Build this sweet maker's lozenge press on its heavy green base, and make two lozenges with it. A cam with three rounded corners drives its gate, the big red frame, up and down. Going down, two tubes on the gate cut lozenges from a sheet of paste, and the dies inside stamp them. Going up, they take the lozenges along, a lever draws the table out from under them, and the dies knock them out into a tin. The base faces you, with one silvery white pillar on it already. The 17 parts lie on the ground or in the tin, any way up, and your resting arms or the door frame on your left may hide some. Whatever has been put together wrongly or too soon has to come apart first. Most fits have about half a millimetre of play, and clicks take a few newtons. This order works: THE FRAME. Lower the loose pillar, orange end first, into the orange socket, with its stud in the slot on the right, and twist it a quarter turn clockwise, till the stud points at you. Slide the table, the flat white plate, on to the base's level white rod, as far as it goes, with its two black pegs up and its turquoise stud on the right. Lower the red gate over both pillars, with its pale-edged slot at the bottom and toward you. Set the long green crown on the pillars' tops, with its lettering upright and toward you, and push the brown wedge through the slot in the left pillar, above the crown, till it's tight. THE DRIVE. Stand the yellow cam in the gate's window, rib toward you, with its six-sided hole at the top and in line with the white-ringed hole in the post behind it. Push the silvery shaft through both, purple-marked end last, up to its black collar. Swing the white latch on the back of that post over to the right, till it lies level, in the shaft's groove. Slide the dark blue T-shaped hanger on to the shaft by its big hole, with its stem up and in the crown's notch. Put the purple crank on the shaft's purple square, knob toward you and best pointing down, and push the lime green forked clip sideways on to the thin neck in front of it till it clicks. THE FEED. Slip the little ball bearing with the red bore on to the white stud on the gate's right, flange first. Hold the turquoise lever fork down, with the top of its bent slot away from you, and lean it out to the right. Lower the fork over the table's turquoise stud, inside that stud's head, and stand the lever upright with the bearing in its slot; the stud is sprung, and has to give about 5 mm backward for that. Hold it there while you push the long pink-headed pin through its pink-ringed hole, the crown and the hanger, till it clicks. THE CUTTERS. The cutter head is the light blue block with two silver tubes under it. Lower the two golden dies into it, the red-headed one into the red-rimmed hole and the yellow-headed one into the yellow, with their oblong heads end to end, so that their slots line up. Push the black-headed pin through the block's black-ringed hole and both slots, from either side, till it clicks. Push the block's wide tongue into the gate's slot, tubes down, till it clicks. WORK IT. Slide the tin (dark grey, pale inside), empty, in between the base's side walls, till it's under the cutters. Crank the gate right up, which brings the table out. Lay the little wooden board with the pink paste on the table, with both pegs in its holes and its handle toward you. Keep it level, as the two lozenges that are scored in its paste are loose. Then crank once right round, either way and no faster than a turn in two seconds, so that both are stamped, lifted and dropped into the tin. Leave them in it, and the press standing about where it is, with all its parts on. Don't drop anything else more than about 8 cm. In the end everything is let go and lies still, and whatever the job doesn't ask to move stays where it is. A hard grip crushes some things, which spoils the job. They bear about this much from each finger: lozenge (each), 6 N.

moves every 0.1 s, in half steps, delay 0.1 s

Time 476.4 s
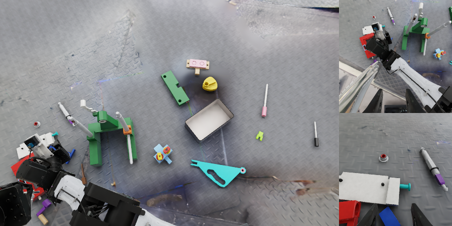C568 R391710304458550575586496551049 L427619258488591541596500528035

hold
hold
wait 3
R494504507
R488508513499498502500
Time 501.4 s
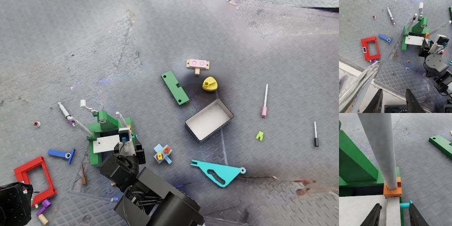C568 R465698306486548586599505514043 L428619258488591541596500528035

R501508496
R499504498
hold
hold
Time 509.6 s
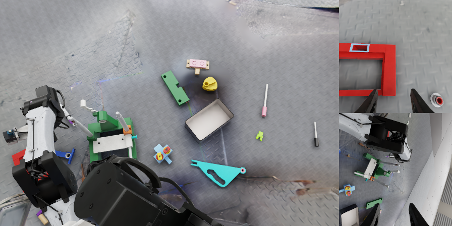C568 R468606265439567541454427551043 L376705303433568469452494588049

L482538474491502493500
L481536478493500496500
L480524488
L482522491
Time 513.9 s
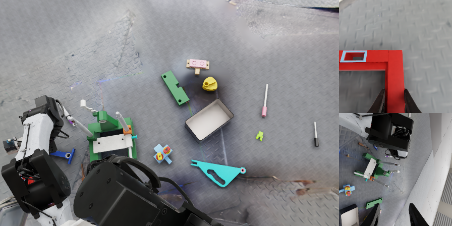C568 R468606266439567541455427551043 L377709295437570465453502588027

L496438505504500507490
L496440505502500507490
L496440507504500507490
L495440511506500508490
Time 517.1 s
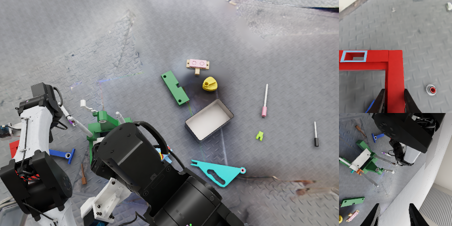C568 R467614276435566539438425525043 L378696305431568476465497594027

L518414582514536502490
L521422585514536502490
L531424596513542504490
L539422605513544506490
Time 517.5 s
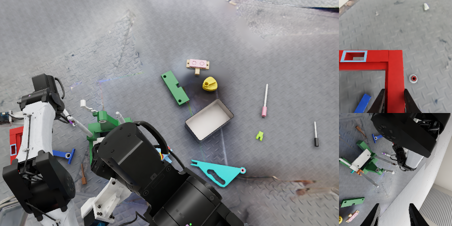C568 R467615276435566538438425525043 L380691313427567487478496598027

L533424595513540506490
L538424598514542508490
L541430597512542508490
L534434585513536506490
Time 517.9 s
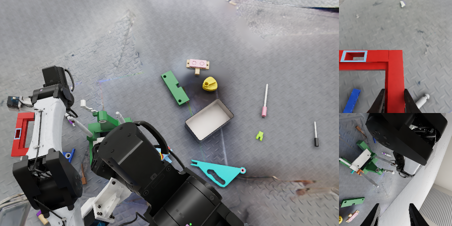C568 R467615276435566538438425525043 L386688324425566499497498600027

L537434581515534506490
L538434584517532505490
L541436582519532505490
L543438583520530504490
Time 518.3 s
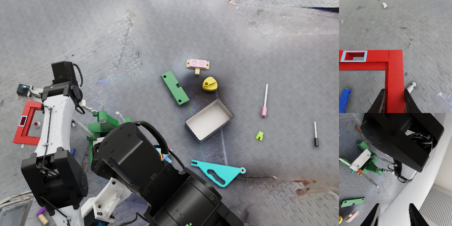C568 R467615276435566538438425525043 L392686332424564510512499599027

L546444580520530504490
L553450576518530503490
L560458575516530502490
L559464571512530501490
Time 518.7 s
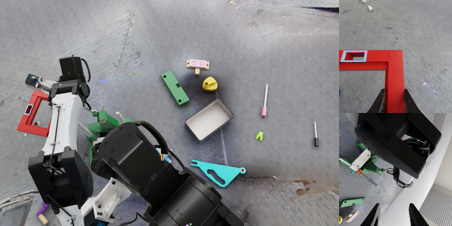C568 R467615276435566538438425525043 L398683340424562520523497597027

L570474570508534502490
L575482571505538504490
L560488561506530502490
L565498556503532503490
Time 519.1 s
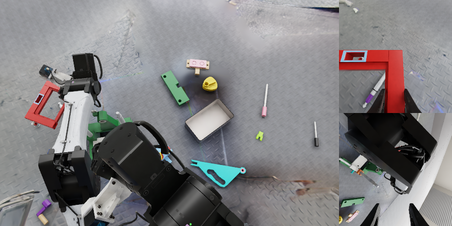C568 R467615276435566538438425525043 L408682346426561529536499593027

L570508555499534504490
L575512557498536506490
L584520555494538507490
L593522554494540507490
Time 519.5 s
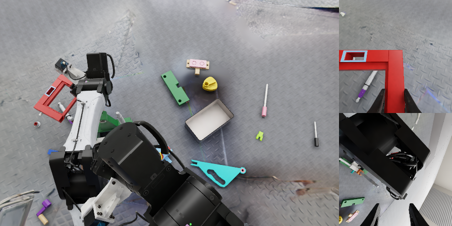C568 R467615276435566538438425525043 L418683351429560536548505587027

L579514550496536505490
L552496544504526501490
L523488536509516498490
L508484531511510497490
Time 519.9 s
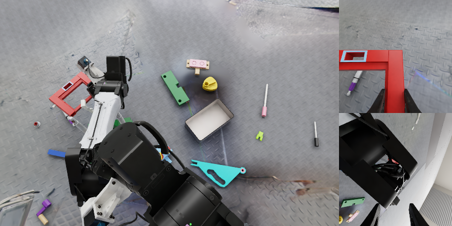C568 R467615276435566538438425525043 L430688354432561541560514579027

L502484530513508498490
L502484530514506496490
L502484528514506496490
L502486523511504497490
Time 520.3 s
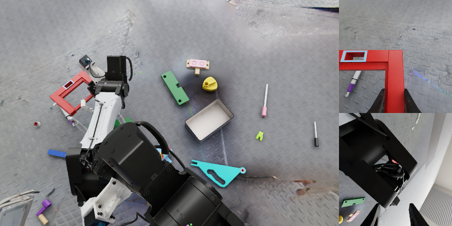C568 R467615276436566538438425525043 L430688355433561543562513577027

L501488519511504499490
L498490514507502498490
L498494508
hold
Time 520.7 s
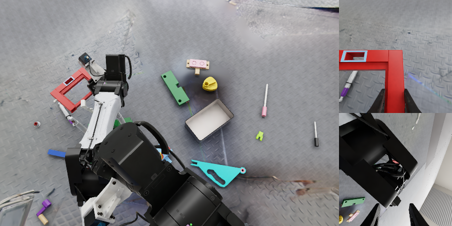C568 R467615276436566538438425525043 L431686358435559547564509577027

hold
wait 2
R522506510500510494500
R544512521495518488500
R568518530492528483500
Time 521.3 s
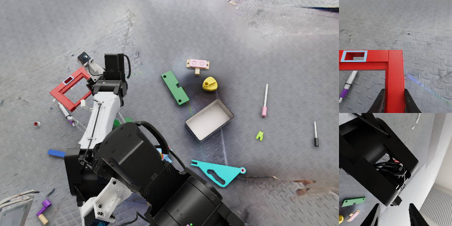C568 R468615277437567539438426526043 L430686358435559548564508577027

R580520533491532479500 L501504496
R584518532491532479500 L501504496
R588514533492534477500 L501504496
R575510528493530481500 L501504496
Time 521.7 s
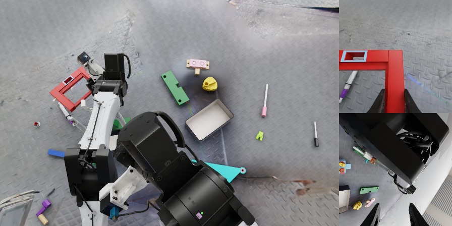C568 R480619283450574545437434540043 L430686358435559547564508577027

R575512528491530479500 L501504498
R579516531490530478500 L501502498
R573516529490528478500
R569516528490526478500 L513474498500504500490
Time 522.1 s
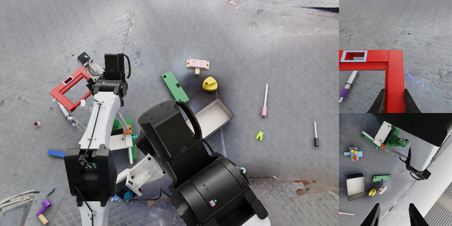C568 R492621287465580549438441552043 L430686358435560547564508577027

R568516526491524479500 L524446496499510498490
R571514527491526479500 L535420493499514496490
R555510518492520483500 L530412496501514496490
R553510519492520483500 L538380498505516495490
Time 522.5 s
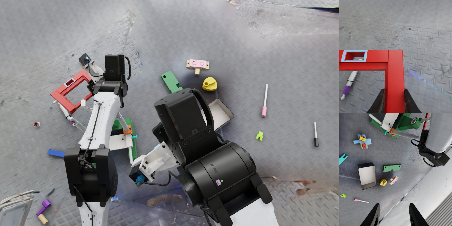C568 R502624292479585549441449563043 L431687356437563546565511575027

R559510521492522483500 L544362498509520496490
R570514526491526481500 L550360491507522496490
R555510520492520483500 L542382491505518495490
R555508520492520483500 L543388489505518495490
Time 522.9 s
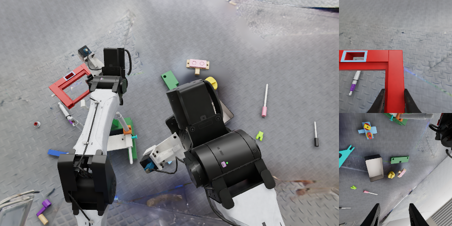C568 R511626295491587548446455571043 L436674356442564551571509570027

R560508521493522481500 L545394482503520497490
R571510527491526479500 L551386475503524497490
R555510518492520483500 L541396480505520497490
R555510518490520483500 L546388478509522496490
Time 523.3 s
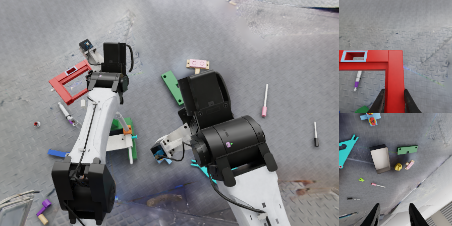C568 R519628299502589545451461578043 L441665353447566554576509564027

R560508517490522483500 L548390472509524496490
R573510523489526480500 L554390463507526496490
R556510516492520483500 L548400476509522496490
R556510516490520483500 L551398473511524497490
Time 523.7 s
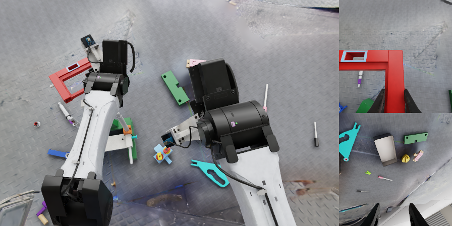C568 R528630303514590541458467585043 L447655349454567558582507557027

R560508517491522481500 L555404462509526498490
R573510523490528478500 L560406451509530498490
R558510515490522483500 L549410466511524497490
R559510513490520483500 L552408463516526496490
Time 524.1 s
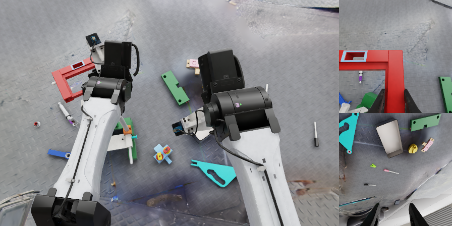C568 R536632306525590536466473590043 L454648343461568562588507548027

R562508516489522480500 L555412460515530498490
R573508521488526478500 L562416445513534498490
R556508514488520482500 L554418463516528496490
R537506502491512487500 L559416463520530497490
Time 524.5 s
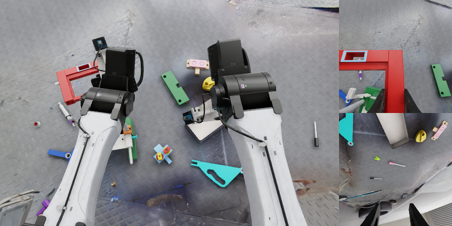C568 R544634310535589530475478594043 L461642335469569566593507537027

R518498495494506492500 L560426457521532498490
R512496495495502495500 L567434440519538499490
R510496495495502495500 L555434460520530497490
R510496495495502495500 L559432463522532496490
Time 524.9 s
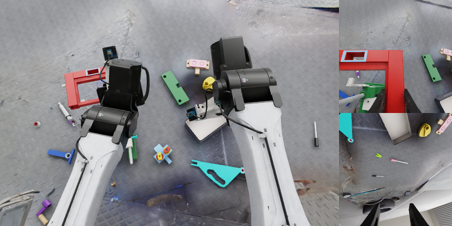C568 R547635311538588528478479595043 L468639326478568570597507524027

R507498496495500495500 L560440459524534496490
R505500497 L566454442521538498490
R502504499 L574458436521542498490
L575454440526542497490
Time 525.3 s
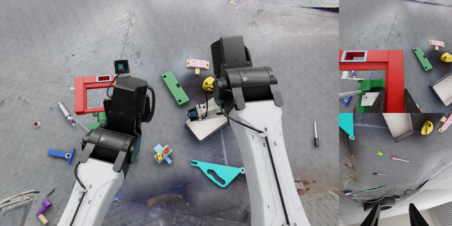C568 R548634310540588527478481596043 L475638317489567573599507509027

L572458446526542497490
L571466448528542498490
L571472448528542498490
L569474447526542497490
